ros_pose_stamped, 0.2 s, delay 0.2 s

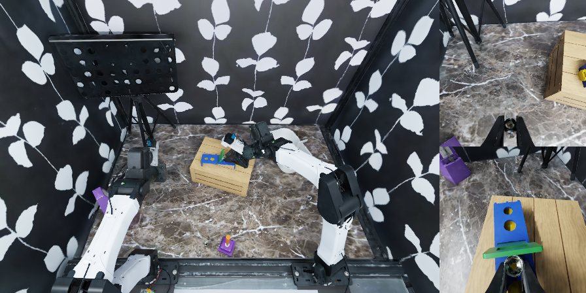R 389 29 168, 16 79 -59, 98 -21 -1, 19. L 317 294 209, 75 -2 -66, -3 -100 0, 12. Camera -120 63 871, 63 0 -78, 1 -100 1
right_pose: {position: {x: 0.3890, y: 0.0294, z: 0.1678}, orientation: {x: -0.693, y: -0.559, z: -0.349, w: 0.291}}
right_gripper: {position: 0.0186}
left_pose: {position: {x: 0.3174, y: 0.2942, z: 0.2090}, orientation: {x: 0.912, y: -0.012, z: 0.411, w: 0.004}}
left_gripper: {position: 0.0124}

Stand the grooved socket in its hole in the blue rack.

right_pose: {position: {x: 0.3884, y: 0.0309, z: 0.1579}, orientation: {x: -0.696, y: -0.557, z: -0.341, w: 0.297}}
right_gripper: {position: 0.0120}
left_pose: {position: {x: 0.3174, y: 0.2942, z: 0.2088}, orientation: {x: 0.912, y: -0.013, z: 0.411, w: 0.004}}
left_gripper: {position: 0.0056}
